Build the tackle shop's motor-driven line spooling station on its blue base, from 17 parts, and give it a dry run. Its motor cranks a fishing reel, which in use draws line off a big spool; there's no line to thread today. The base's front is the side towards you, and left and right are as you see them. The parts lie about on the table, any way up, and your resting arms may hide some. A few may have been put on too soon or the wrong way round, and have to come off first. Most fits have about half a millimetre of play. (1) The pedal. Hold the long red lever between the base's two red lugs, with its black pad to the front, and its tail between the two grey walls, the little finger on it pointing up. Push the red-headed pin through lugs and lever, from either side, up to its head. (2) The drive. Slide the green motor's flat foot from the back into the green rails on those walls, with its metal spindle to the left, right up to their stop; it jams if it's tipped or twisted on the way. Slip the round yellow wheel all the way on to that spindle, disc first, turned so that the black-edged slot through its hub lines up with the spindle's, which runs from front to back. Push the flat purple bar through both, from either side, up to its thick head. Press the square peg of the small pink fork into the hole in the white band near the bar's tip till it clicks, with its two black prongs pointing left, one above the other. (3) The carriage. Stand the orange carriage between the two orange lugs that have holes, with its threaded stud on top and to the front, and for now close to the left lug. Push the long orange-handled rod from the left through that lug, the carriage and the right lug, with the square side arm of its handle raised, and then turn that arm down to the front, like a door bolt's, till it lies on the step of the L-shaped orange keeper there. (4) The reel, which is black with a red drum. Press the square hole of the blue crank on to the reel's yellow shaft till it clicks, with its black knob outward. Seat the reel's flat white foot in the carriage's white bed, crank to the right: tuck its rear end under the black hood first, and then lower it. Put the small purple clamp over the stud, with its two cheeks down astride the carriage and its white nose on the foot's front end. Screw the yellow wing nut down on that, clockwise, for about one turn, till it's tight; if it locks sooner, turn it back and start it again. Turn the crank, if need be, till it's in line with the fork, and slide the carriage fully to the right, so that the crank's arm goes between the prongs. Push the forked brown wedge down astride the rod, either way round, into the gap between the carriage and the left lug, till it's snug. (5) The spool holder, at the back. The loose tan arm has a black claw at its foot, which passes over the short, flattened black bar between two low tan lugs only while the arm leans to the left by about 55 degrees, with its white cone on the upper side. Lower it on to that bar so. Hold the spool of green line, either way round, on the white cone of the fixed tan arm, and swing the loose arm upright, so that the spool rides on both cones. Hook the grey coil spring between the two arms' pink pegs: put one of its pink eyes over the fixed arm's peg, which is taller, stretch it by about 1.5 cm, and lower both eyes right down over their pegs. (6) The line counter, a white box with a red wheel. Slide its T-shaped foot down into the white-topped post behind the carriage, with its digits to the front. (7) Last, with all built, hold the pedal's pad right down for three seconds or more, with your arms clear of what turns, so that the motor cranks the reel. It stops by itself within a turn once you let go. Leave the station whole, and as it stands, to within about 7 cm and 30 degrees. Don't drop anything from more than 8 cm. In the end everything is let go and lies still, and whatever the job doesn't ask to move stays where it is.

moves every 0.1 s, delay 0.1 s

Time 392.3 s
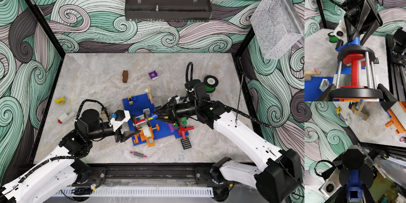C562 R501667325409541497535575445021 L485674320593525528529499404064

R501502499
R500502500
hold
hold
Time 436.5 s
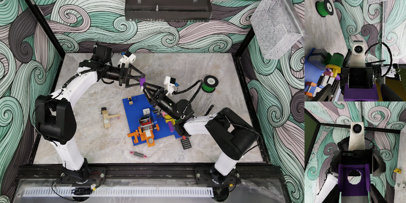C562 R489661358423474558484596522043 L490660364598520490517404478074

hold
L500502501
L500502501
hold
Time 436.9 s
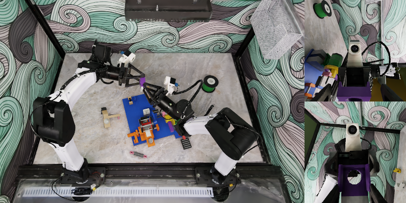C562 R489661358423474558484596522043 L490660364598519490517404477074

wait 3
L501501501500500500460
L501501501500500500460
L501501501500500501460
R500502501 L501501500500501500460
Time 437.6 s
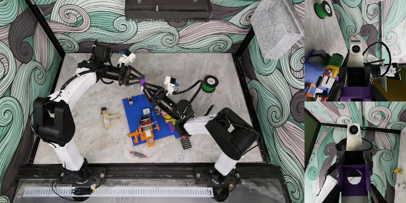C562 R489661358423473558483596522043 L490660364598520491517404477043

L501500500500501500460
L501500500500501500460
hold
hold
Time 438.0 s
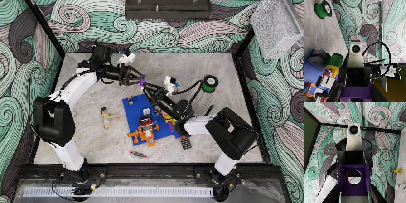C562 R489661358423473558483596522043 L490660364598520490517404477043

hold
R500502501
hold
hold
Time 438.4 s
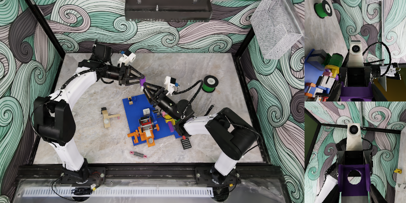C562 R489661358423473558483596522043 L490660364597520490517404477043

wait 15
R499501500500500500516 L500500500
R500501500500500500516 L500501500
R500501500500500500515
R502497501 L498501501
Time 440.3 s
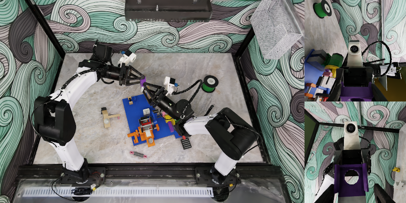C562 R489662357422476557485597521057 L491660364597520489517405475043

R503495501502502502500 L497500502
R503495501502502502500 L498500502
R510497497502502502500
R516499492
R523506489502502497500
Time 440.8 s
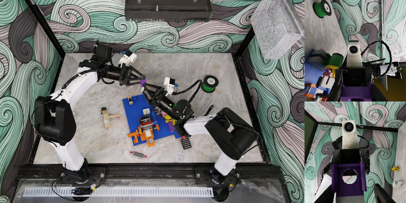C562 R489663357422476557485597521058 L491660364597520489517405476043

R527510490502502492500
R524513497500502488500 L499496499
R517510503500502486500 L499496499
R511511506499501485500 L499496499
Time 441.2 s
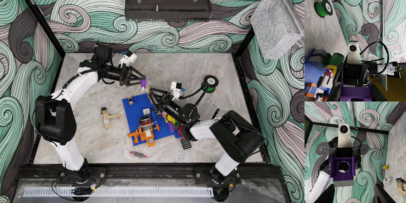C562 R497669355422483560494598520058 L491661364597521489518404477043

R509516507497501483500 L499497499
R514516509497501480500 L499497499
R518513510497501478500 L499497500
R523507509498500478500 L499497500
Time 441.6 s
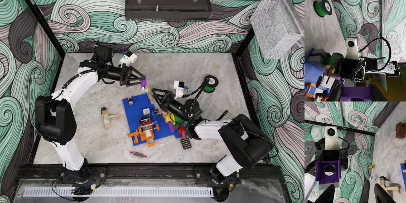C562 R501674358421499561511598517058 L491661364597520489517404477043

R524504507498499479500 L499498500
R524505502497498479500 L511501491505504504490
R525507497496497480500 L523504482509508508490
R517504495497496485500 L522505483509507508490
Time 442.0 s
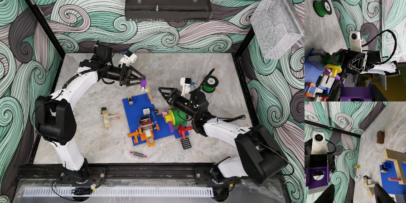C562 R509677360424516562531594514058 L491660363597521488517405476043

R516502493497496487500 L528511479510509509490
R516500491497496488500 L528517478509510511490
R517496491498496489500 L526515481510509510490
R520492489498496489500 L527515478512511510490
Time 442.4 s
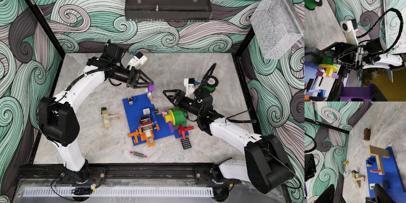C562 R515681358426530559544589510058 L500657355594526479517408464043

R522493487498496489500 L528519473512512511490
R520494487497496490500 L524520478510511511490
R523495486497496489500 L523519475511512511490
R525496486497496488500 L522520473512513511490
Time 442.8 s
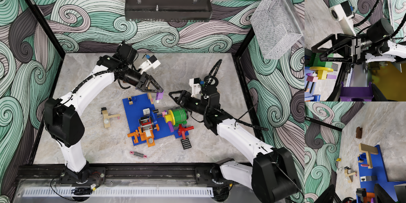C562 R523681356428540557554584508058 L509656346589533469515414451043

R523495488498496490500 L517520477510511510490
R526494487497496489500 L517519473511513509490
R529494487497496487500 L517519469512515510490
R525493488498497489500 L514519475510512509490
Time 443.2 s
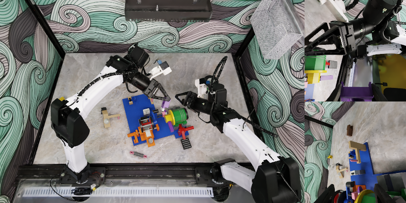C562 R531682354433550555563577506058 L516656337583540461511420441043

R529493487498496487500 L513519471511514509490
R534494485496496486500 L511520468512516509490
R529493487497497489500 L509519476511513508490
R530493486496496488500 L507518474511514508490
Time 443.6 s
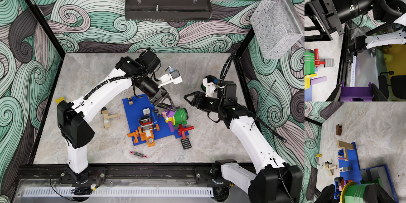C562 R542681353441560554573568504058 L521656327575547454503427432043

R533496483494495487500 L506519471511515509490
R532494485494496488500 L505519474510513508490
R533494483493495489500 L504521473512514508490
R534496478491495488500 L502523473513515508490
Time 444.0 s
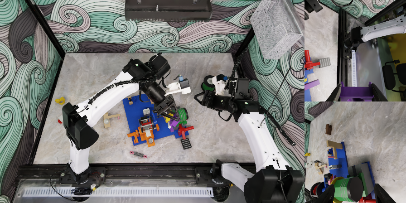C562 R553679351448568552581558504058 L524656317567552448494434425043

R531496479491496490500 L501521479513514508490
R530492477492495491500 L501524480516515507490
R530492474491495492500 L500529481519516508490
R532488478492498493500 L496537484521517510490
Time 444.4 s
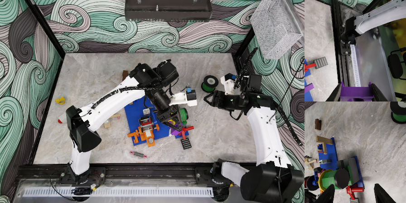C562 R564677348455576547587550503058 L525658309559560446483443420043

R529486482494500495500 L493540486523517511490
R516490485495499497500 L490544494525516511490
R506495486495499499500 L488548500526516512490
R498498488495499501500 L485548503526516512490
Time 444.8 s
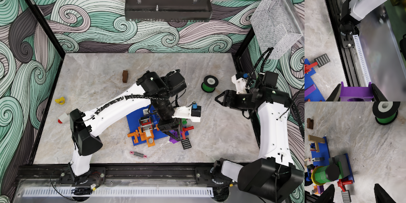C562 R573673346460580546590544501058 L525665303547572449472458414043

R498498490496500501500 L485543504527517511490
R498497492497500501500 L483540505527517510490
R499497492497500501500 L482536505527518510490
R499496494 L480532506527518509490
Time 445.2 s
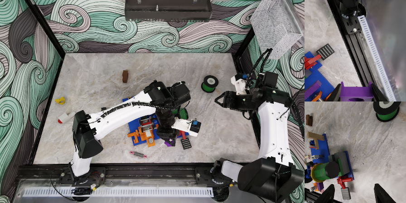C562 R573674345460581543590544502058 L521677302532585459461472412043

R500497496 L480527508527519508490
R499499497 L479524508527519509490
R500500498 L479523510526519509490
L479522511526520510490
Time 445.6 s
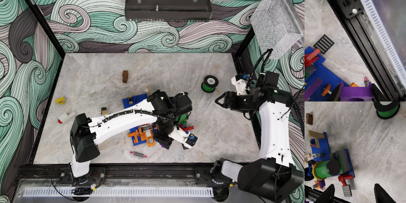C562 R573673343459581542590545501058 L517684302521594472447487416043

L478521512525520510490
L478519512525520511490
L477517513525520511490
L478515513525520511490
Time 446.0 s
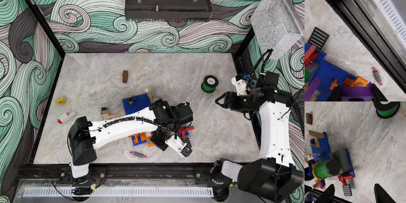C562 R573673343459581542589545500058 L513691302509599489431499428043

L477513514525520512490
L478511516525521512490
L478509516525521513490
L478508517524521513490
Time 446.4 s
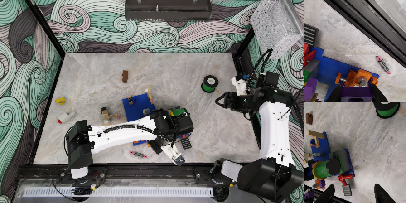C562 R573673343459581542589545501058 L508694303501600506418504443043

L478506517524520513490
L479504516523519513490
L480503515521517512490
L483502513519515511490
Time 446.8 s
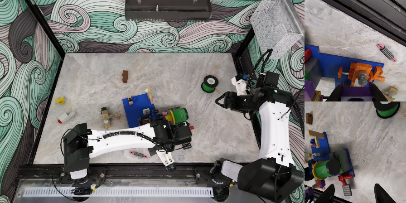C562 R573673343459581542589545501058 L504697305495598521409504459043

L484502512517513510490
L486501511514510509490
L487501510513508508490
L489504511511506506490
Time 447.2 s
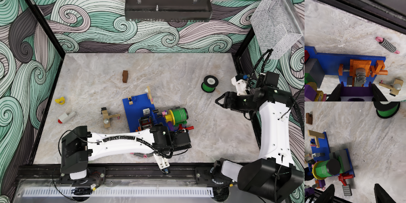C562 R573673343459581542589545501058 L503698305493595529405503468043

L490506511510504505490
L491506510509503504490
L491505510508503504490
L489505509508502505490
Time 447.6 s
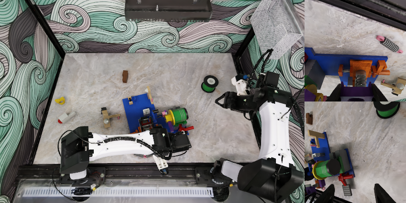C562 R573673343459581542589545501058 L502701306493595532405503470043

L488506509507502506490
L488505508507502506490
L488503508507502506490
L488502508507502506490
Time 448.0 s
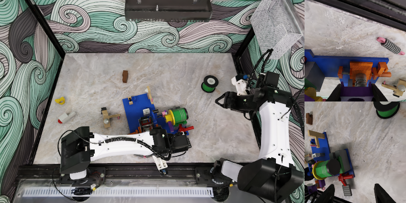C562 R573673343459581542590545501058 L502702306493595532404503471043

L489501508507501506490
L489501508507501506490
L489500508507501506490
L489500508507501506490
L490501507506501505490
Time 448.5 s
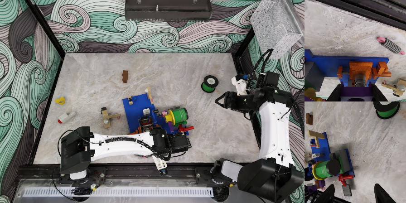C562 R573673343459581542590545501058 L501703307492594534404502471043

L491501505505501505490
L494500503503501503490
L497499502
L498499501
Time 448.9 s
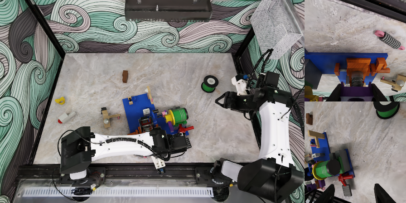C562 R573673343459581542590545501058 L500703308489592537404500472043

hold
hold
hold
hold
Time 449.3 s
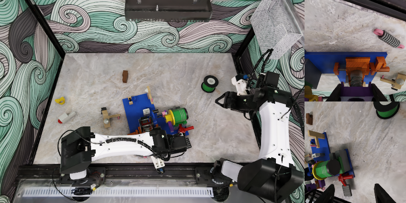C562 R573673343459581542590545501058 L499703309489592538404500472043

hold
L500501497
L501503495499501500490
L500503495
L501501496
L502501497
L502500498
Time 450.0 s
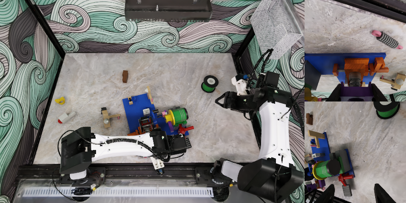C562 R573673343459581542589545501058 L499703308488592538404499473043

L502500498
L502500498
L502500499
L501500499
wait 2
L502501499
L503502500500499498490
L502502500
L502503500
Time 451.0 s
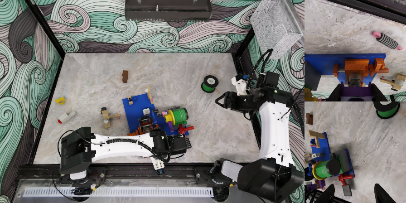C562 R573673343459581542589545501058 L499703308489592537404499473043

L501504501
L501504502
L500503502
L500503503
